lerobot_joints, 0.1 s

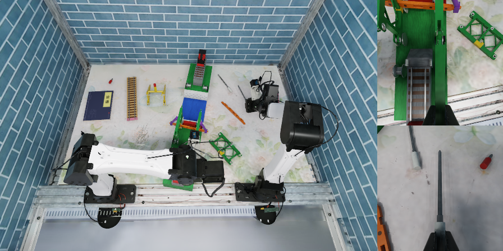R joints -8 103 50 8 -15 -14, 442 -319 51, 69 16 -70, 21 -98 -2, 11. L joints -90 96 83 -70 -30 -78, 80 -19 183, 51 -11 -85, -19 -98 2, 11. Camera -171 13 890, 49 -3 -87, -1 -100 2
{"right_j1.pos": -7.6, "right_j2.pos": 103.3, "right_j3.pos": 49.6, "right_j4.pos": 7.5, "right_j5.pos": -14.6, "right_j6.pos": -13.5, "right_grip.pos": 12, "left_j1.pos": -90.4, "left_j2.pos": 95.7, "left_j3.pos": 83.2, "left_j4.pos": -70.4, "left_j5.pos": -30.3, "left_j6.pos": -78.4, "left_grip.pos": 12}

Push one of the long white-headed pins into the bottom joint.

{"right_j1.pos": -9.7, "right_j2.pos": 93.8, "right_j3.pos": 53.0, "right_j4.pos": -11.8, "right_j5.pos": -20.5, "right_j6.pos": -25.9, "right_grip.pos": 0, "left_j1.pos": -90.4, "left_j2.pos": 95.7, "left_j3.pos": 83.2, "left_j4.pos": -70.4, "left_j5.pos": -30.3, "left_j6.pos": -78.4, "left_grip.pos": 0}
